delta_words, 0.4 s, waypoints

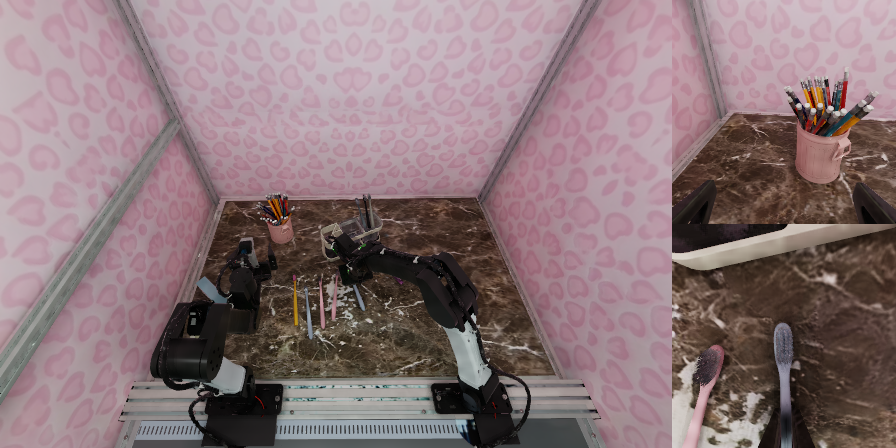R 50 875 470, -8 96 26, 96 1 26, 7. L -265 731 501, -12 6 99, 99 2 12, 92. Camera 889, -1 77 63, 100 1 0

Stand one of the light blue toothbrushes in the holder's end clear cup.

R right 10 up 50 near 2 tipaway 5 ccw 1 tipleft 1 close 7
